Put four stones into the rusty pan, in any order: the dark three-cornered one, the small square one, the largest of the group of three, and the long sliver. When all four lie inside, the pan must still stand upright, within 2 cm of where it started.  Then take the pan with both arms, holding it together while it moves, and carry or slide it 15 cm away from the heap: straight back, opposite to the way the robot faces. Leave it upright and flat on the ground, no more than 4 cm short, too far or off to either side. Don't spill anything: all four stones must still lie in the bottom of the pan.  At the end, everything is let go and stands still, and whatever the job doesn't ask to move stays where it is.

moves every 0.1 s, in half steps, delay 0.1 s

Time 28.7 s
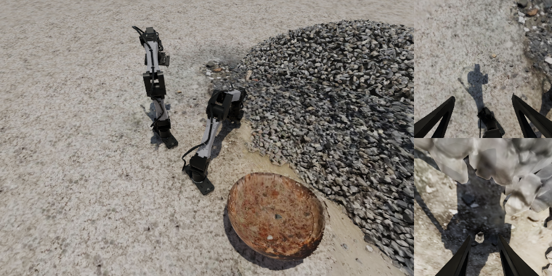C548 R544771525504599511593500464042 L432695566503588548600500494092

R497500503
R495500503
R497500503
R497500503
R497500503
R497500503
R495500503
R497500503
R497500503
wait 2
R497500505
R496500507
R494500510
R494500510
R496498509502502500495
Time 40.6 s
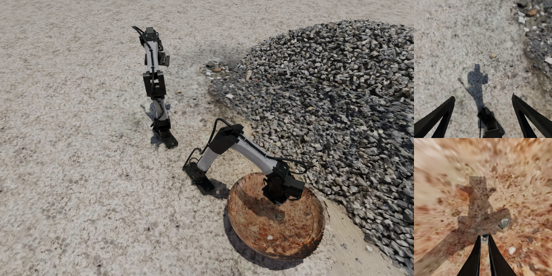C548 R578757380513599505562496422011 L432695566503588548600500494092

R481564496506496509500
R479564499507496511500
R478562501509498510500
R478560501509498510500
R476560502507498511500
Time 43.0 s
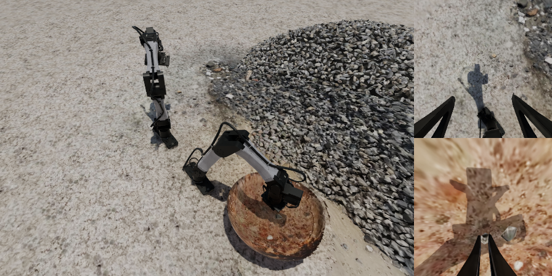C548 R578766378512599506562497422011 L432695566503588548600500494092

R486526503505498505500
R486524503505498505500
R486524503505498505500
R486526503505498505500
R486526503506498507500
R486524503506498507500
R486524503505498505500
R486522503505498505500
R486522503505500505520
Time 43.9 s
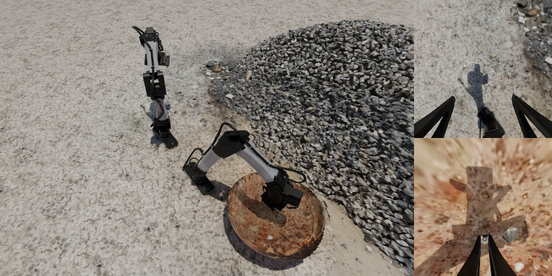C548 R577766378512599506563498422011 L432695566503588548600500494092

R486522503505500505520
R487522505505500505512
R487522505505500505500
R487522505505500505500
R487522505505500505500
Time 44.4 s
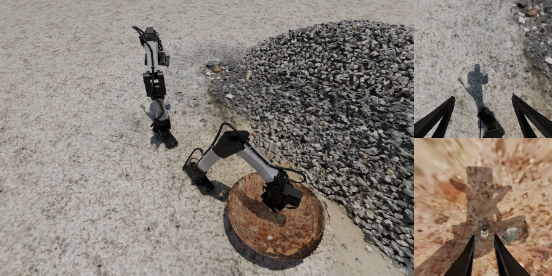C548 R577766378511599507563498422030 L432695566503588548600500494092

R494502501502500501500
R501480498502498500500
R500436498
R501396498
R506364509493492489500
R506346525490486484500
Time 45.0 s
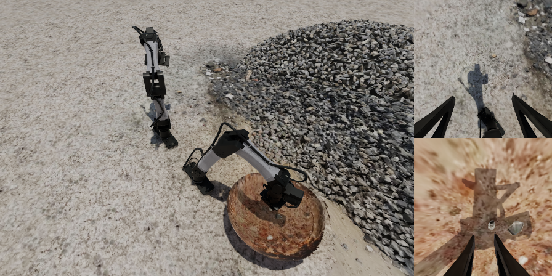C548 R574758380505599511563505422030 L432695566503588548600500494092

R500368545490478484500
R499400560491470486500
R490428572493466489500
R491450551494476493500
R482460555495474495500
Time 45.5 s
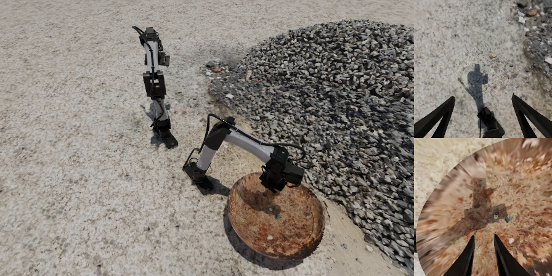C548 R573740390511599508574498433030 L432695566503588548600500494092

R472470566496472499500
R466472582496466499500
R474474557495474497500
R472476556495474497500
R465482563494472499500
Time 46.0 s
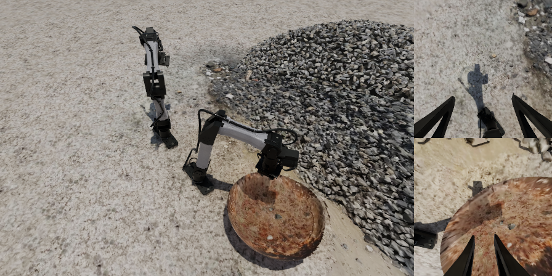C548 R569736403510599509584496445030 L432695566503588548600500494092

R459482579494468499500
R468482557494476499500
R465484551494476499500
R460490559494474499500
R453490572494468499500
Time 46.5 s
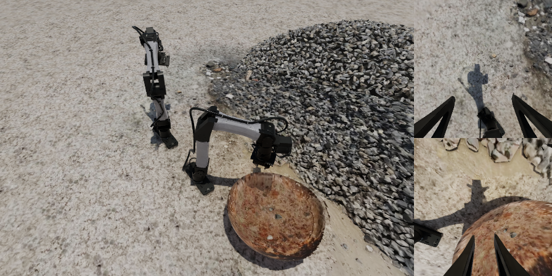C548 R564734416509599510592496460030 L432695566503588548600500494092

R463488552493476497500
R462492550493478497500
R455498556492476500500
R450500567494470499500
R461498546494480499500
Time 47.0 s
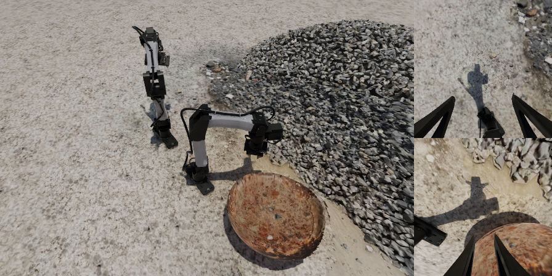C548 R557734430507599510598495480030 L432695566503588548600500494092

R461500544494482499505
R456504551494480499505
R449504563493474497500
R462500542495484497500
R462502542495484497500
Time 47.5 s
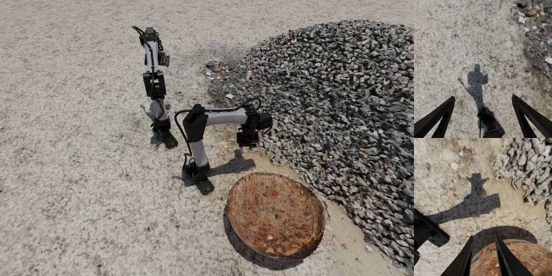C548 R548735444504599509600496501034 L432695566503588548600500494092

R460506550493480497500
R453508564493474497500
R470502540495484495500
R472502539497486495500
R468504548496480493500
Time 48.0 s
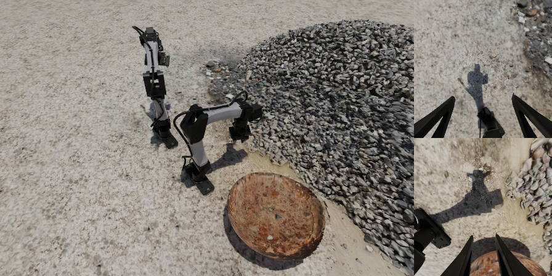C548 R541737454502600508599497516034 L432695566503588548600500494092

R459508563497474495500
R455510564495474495505
R457512563493474497505
R459514563493474497500
R464512568495474495500
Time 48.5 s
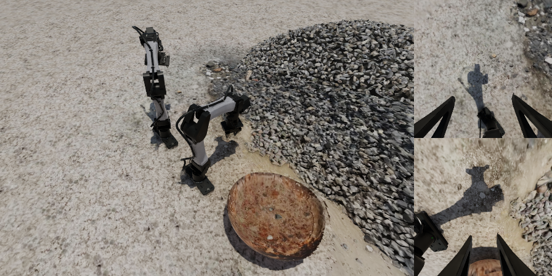C548 R530739469500600506592498539039 L432695566503588548600500494092

R466506574497474495500
R468500575498474492500
R469498579500472492500
R470496581502472491500
R470498583503472493500
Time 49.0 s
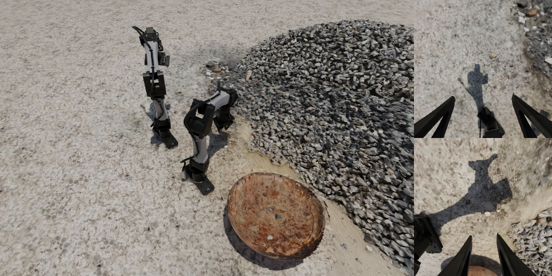C548 R521742483499600502581500558039 L432695566503588548600500494092

R468498581503472493506
R466498584503470493506
R464498584503468493500
R465500586503468493500
R464500584501466494500
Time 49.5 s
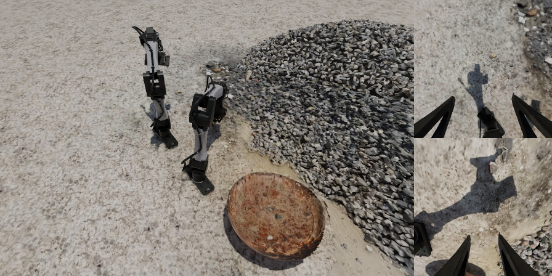C548 R513744497499600501570500572044 L432695566503588548600500494092

R462502583501466494500
R474498557501474494500
R473498553499474494500
R471498562499472494500
R461502579501466496500
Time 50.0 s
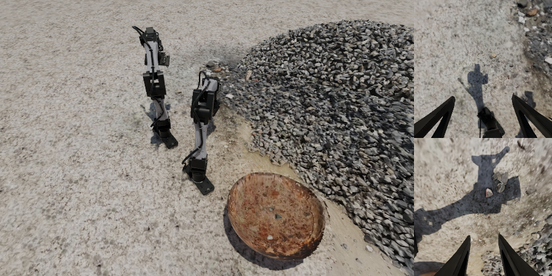C548 R505746513499600501554500584044 L432695566503588548600500494092

R469502554499474496500
R469506554501474496505
R469510563501472496505
R466514567501472496500
R471530552499476496500
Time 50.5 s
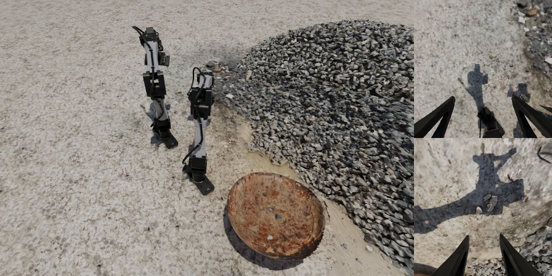C548 R498749525499600500539500592048 L432695566503588548600500494092

R479540542499480496500
R488540529501486496500
R493536524501488496500
R498528517503492495500
R498530511501494496500
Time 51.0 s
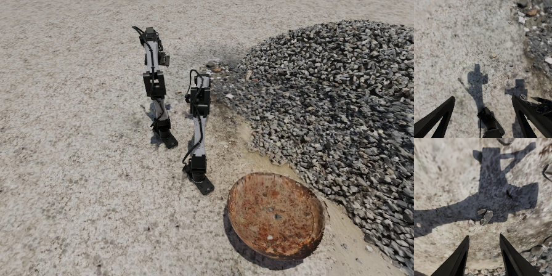C548 R496757530499600499533501594048 L432695566503588548600500494092

R499532504499494496500
R499538496495496495500
R499542494495496495500
R499542496495496495500
R499540496495496495500
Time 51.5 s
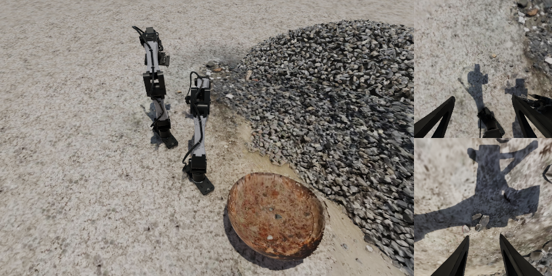C548 R496761532499600501532499595048 L432695566503588548600500494092

R501540496495496497500
R501532494495496497500
R501530494495496497500
R501530496495496497500
R501530496495496497500
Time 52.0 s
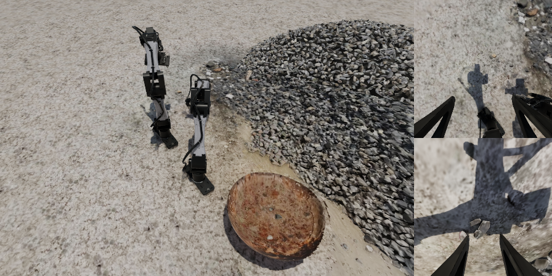C548 R496765532499600501532500595048 L432695566503588548600500494092

R501532494495496497500
R501532496495496497500
R501532496495498497500
R501526494495498497500
R501520494
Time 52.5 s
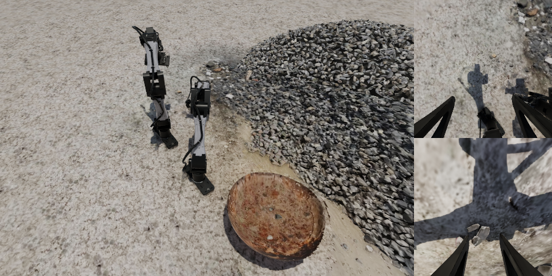C548 R496769532499600500532500595048 L432695566503588548600500494092

R501516494
R501514496
R501514496
R501514494
R501514496
R501514496
R501514496
R501514496
R501514496
R501512496
R501508496
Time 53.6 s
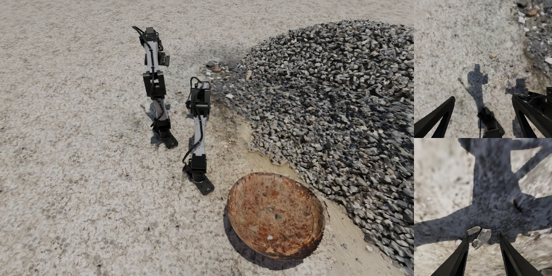C548 R496770532500600499532501595048 L432695566503588548600500494092

R500504498
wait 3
R496502501
R492502502
R492500502500498498495
R492500502500498500495
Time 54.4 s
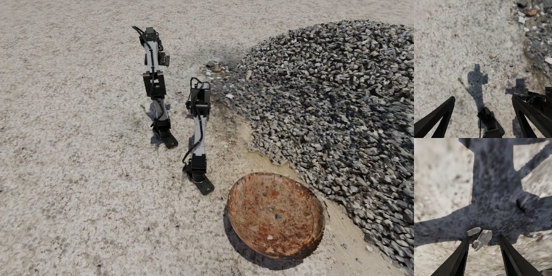C548 R496771532501600498531501595047 L432695566503588548600500494092

R492500502500498500493
R492500502500500502493
R492500502500500502493
R494500501500500502493
R494500499500500502493
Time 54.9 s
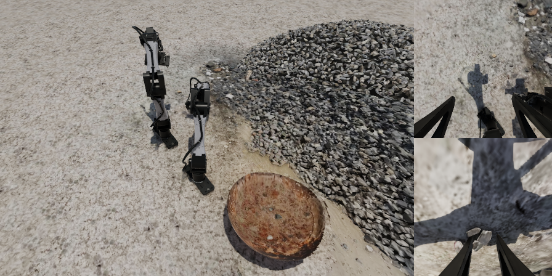C548 R496771532501600499531501595036 L432695566503588548600500494092

R494500499500500502493
R494500499500500502493
R494500499499500502493
R493500497498500500493
R493500497499500502493
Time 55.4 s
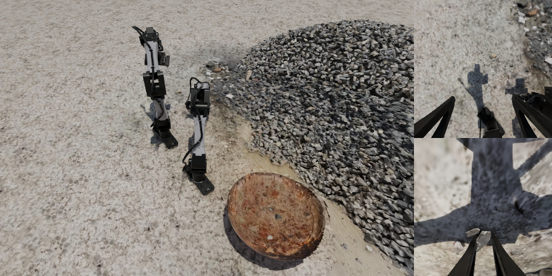C548 R496771532502600499531500595022 L432695566503588548600500494092

R494500499499500502493
R495500497499500502493
R496500499499500502493
R496500499499500502495
R496500499499500502495
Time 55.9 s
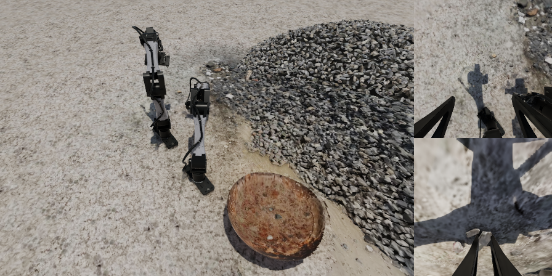C548 R496771532502600499531500595018 L432695566503588548600500494092

R495480513506500501506
R496460528513500501500
R496430517511500502500
R496398507511500502500
R497390503513500501500
R496384507516500500500
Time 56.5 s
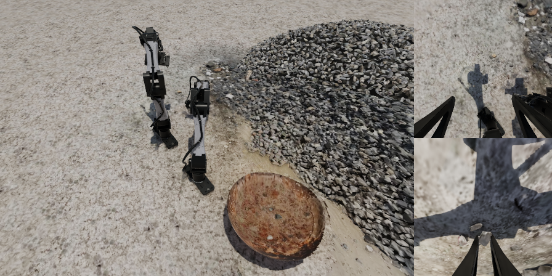C548 R496766530501600496531503595018 L432695566503588548600500494092

R495398515519500502500
R496422519518500500500
R496440517516500500500
R497448513515500501500
R497448513513500501500
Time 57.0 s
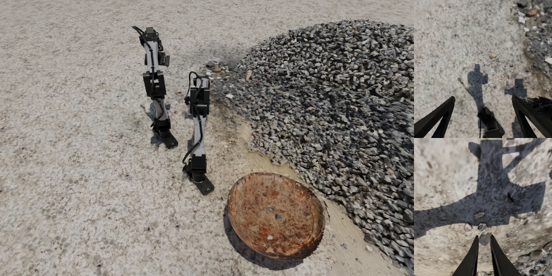C548 R495760531502600499530501595018 L432695566503588548600500494092

R497448513513500501500
R497448515515500501500
R497448513515500501500
R497448513513500501500
R497448513513500501500
R497448515515500501500
R497448513515500501500
R497448513513500501500
R497448513513500501500
R497448515515500501500
R497448515515500501500
R497448513513500501500
R497448513513500501500
R497448513515500501500
R497448515515500501500
R497448513513500501500
R497448513513500501500
R497448515515500501500
R497448515515500501500
R497448513513500501500
R507438496513508501500
R518428481515516501500
R531418458513526501500
R540416443513534501500
R546422442511538502500
R547430438509540502500
R545436436508540500500
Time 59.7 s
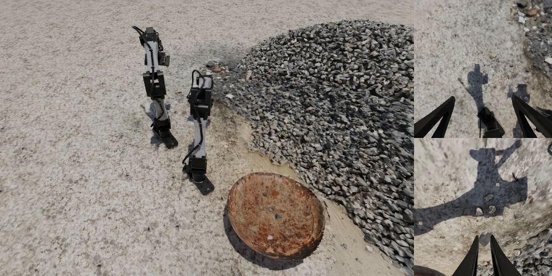C548 R502750520502600501545498590018 L432695566503588548600500494092

R546440432506540501500
R547442429508540500500
R548446425506542501500
R546448424506540501500
R546454424506540501500
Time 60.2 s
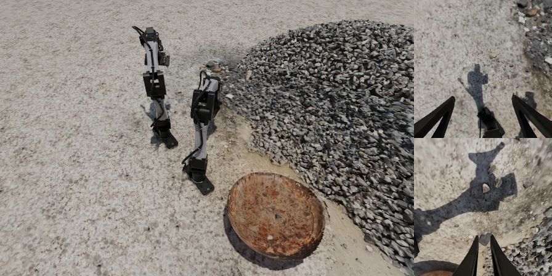C548 R511744506502600501564498577018 L432695566503588548600500494092

R546458424506540501500
R545460422506540501500
R545464422506540501500
R543468420506540501500
R542470423504538501500
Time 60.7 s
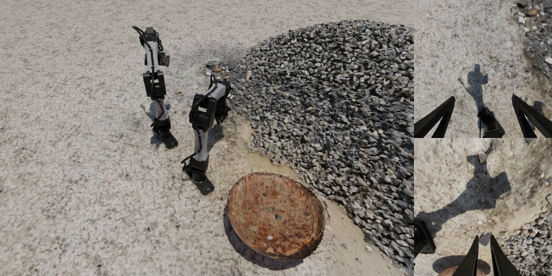C548 R521740490502600501581497559018 L432695566503588548600500494092

R539472421504538501500
R540474423506538501500
R538474423506536501500
R538474423504536501500
R538476423504536501500
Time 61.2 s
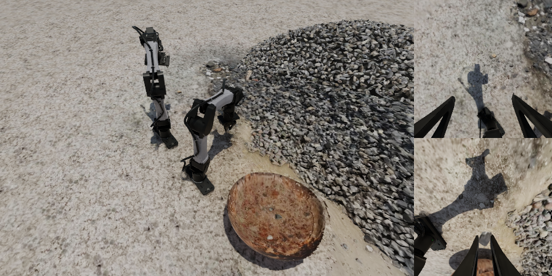C548 R531738475502600500592498538018 L432695566503588548600500494092

R536478426504534501500
R534478426506534501500
R534478424506534499500
R532478427506532499500
R532478427504530499500
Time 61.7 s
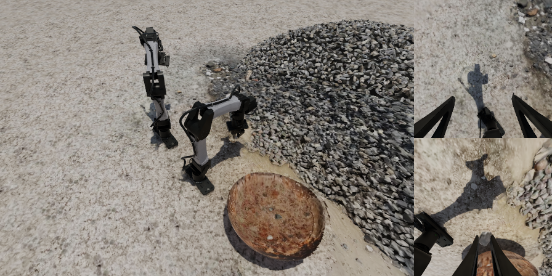C548 R541736459502600500599498513017 L432695566503588548600500494092

R534478426504530501500
R535478428504528499500
R537476430505528497500
R541474431505528497500
R544472432505528497500
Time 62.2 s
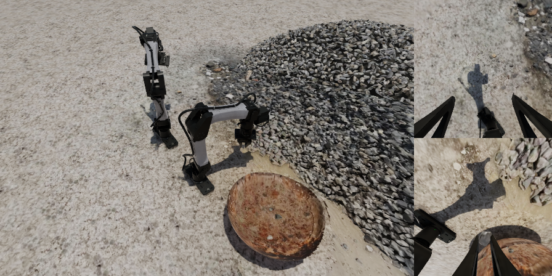C548 R548736444500600498600500492017 L432695566503588548600500494092

R546472434505530495500
R546478432505530495500
R541478431505530495500
R539482427505530495500
R536484426503530495500
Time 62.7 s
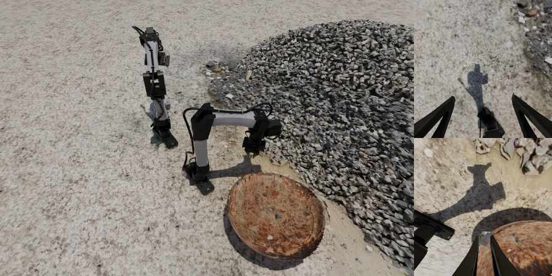C548 R556735427499600499595501468017 L432695566503588548600500494092

R535486428503528495500
R532492427503530493500
R531494421503530493500
R529496421503530493500
R529500421500530492500
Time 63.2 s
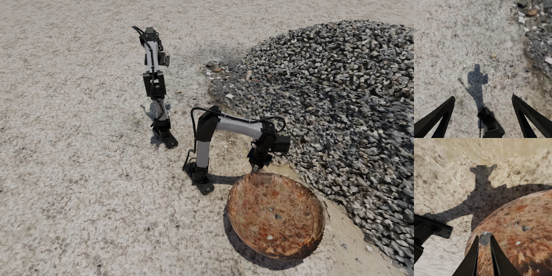C548 R559738412495600499586504449017 L432695566503588548600500494092

R525504420500530490500
R521504421500532490500
R516508418500532492500
R514514419499532494500
R514518417499532494500
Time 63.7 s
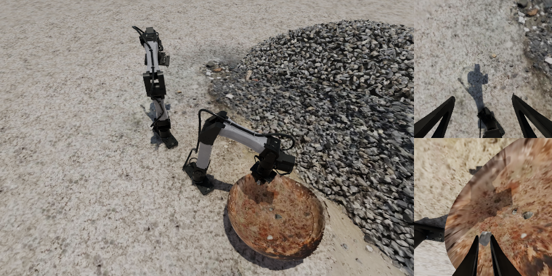C548 R561744394496600500572503431017 L432695566503588548600500494092

R514506443499522494500
R514512447498520492500
R519522442496522491500
R515536431497526495500
R505528452500520498500
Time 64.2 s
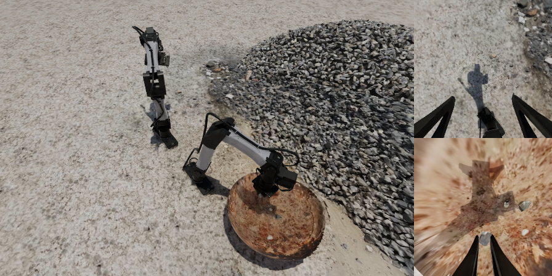C548 R563751382498600500562501422017 L432695566503588548600500494092

R504534462500516498500
R507538468499512496500
R500546471500512500500
R493546477502512501500
R496530482500510500500
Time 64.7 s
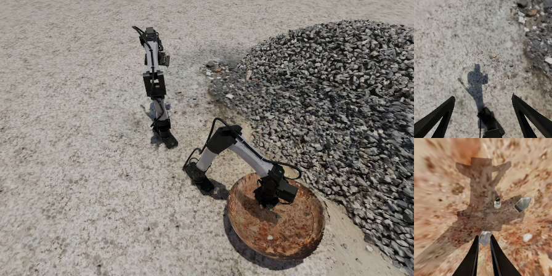C548 R565760376499600500558501418017 L432695566503588548600500494092

R498522484500508500500
R499518488500506500500
R497520488500506500500
R495516489
R495516489
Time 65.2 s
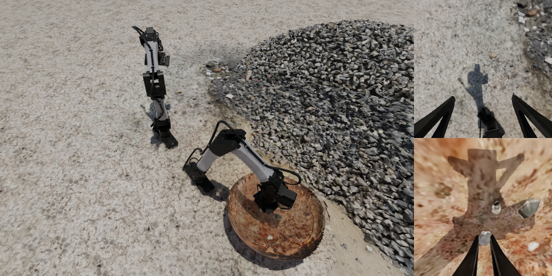C548 R565766375498600500557501418017 L432695566503588548600500494092

R497514488
R495514489
R496510491
R496504491
R496500493
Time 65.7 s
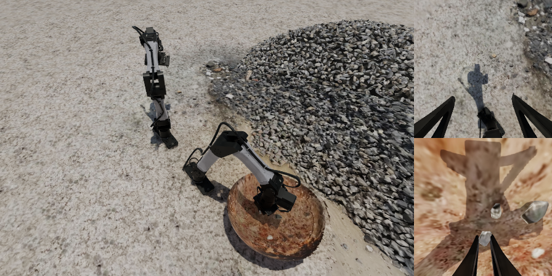C548 R565769374498600500556501417017 L432695566503588548600500494092

R496498493
R496498493
R496498493
R496498493
R498496492
R499496496
R501496498
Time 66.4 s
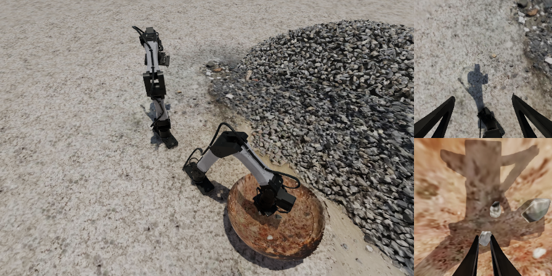C548 R564769373498600500555501417017 L432695566503588548600500494092

R501496498
hold
R501496498
R501496498
R501496498
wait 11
R502498500500500498520
R502498500500500498520
R502498500500500498511
hold
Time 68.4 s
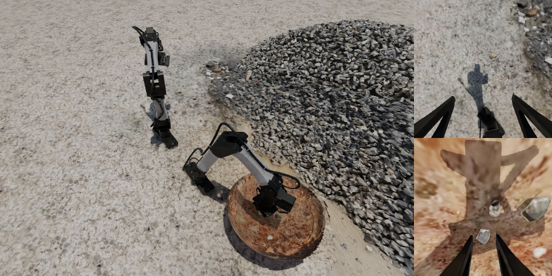C548 R564769373498600500555501416036 L432695566503588548600500494092

hold
hold
R507478496499500496500
R513458493497500495500
R511416495496500493500
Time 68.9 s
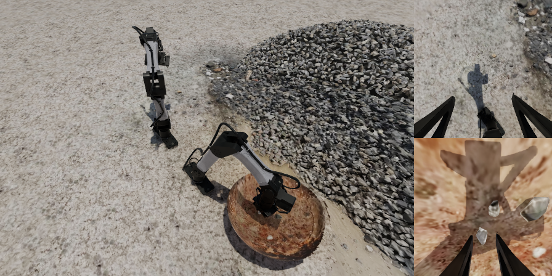C548 R565769373498600500555501416036 L432695566503588548600500494092

R510380498496500493500
R509360514495500489500
R512360532495500489500
R507394556500500490500
R511424573502498489500
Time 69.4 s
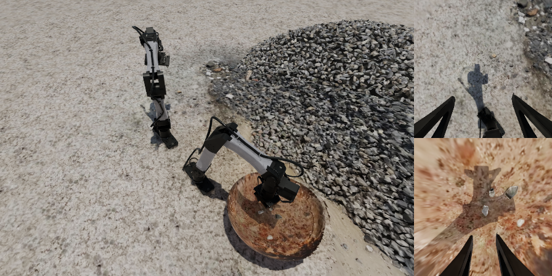C548 R563745376500600499554499416036 L432695566503588548600500494092

R507446585504498491500
R504464563504500493500
R499474568507500494500
R492484580508500498500
R488486599510500500500
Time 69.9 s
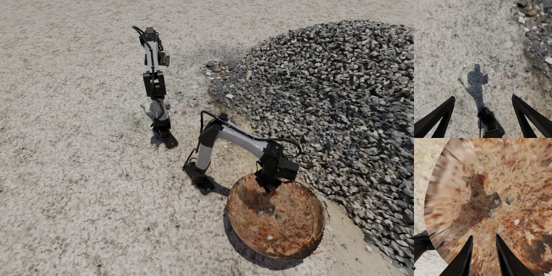C548 R565737389507600499555495417036 L432695566503588548600500494092

R487490577508500500500
R485490575510502500500
R480492581510502500500
R478492598510500500500
R480492574508502500500
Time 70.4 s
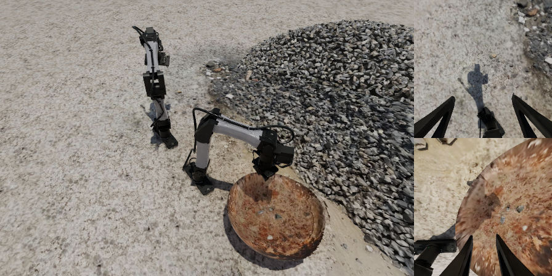C548 R565734402509600502556496417036 L432695566503588548600500494092

R476496573508502500500
R471500579509502502500
R464500594508500500500
R473498570508502500500
R470502566508504500500
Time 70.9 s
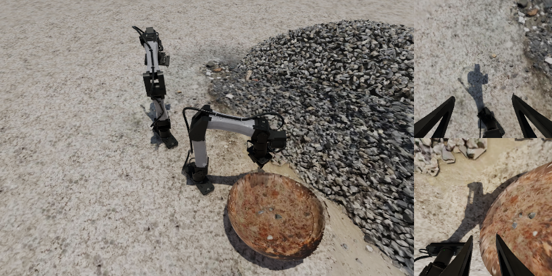C548 R560732419512599505557497418036 L432695566503588548600500494092

R467506571508504500500
R461508587508502500500
R472504564508504498500
R467508561508504498500
R460512567506504499500
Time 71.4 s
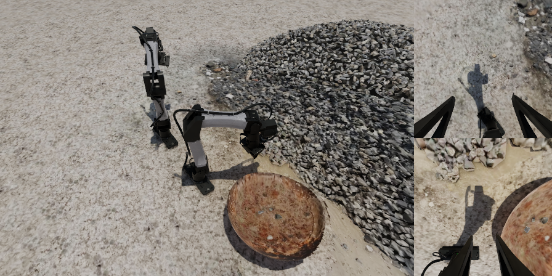C548 R556732432515598509557499418036 L432695566503588548600500494092

R451514579506502501500
R464510556504504501500
R465512551504506501505
R460516559504506499505
R450516569503504497500
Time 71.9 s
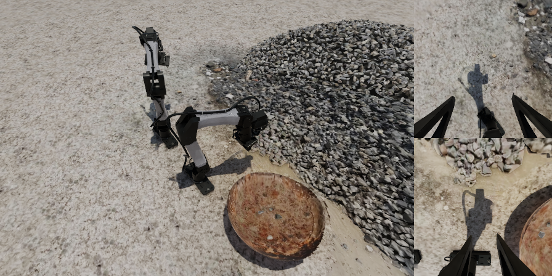C548 R548734446517598514559501419040 L432695566503588548600500494092

R461514546502506500500
R463514544500508500500
R461516552500506498500
R452518567501504498500
R467514543500508498500
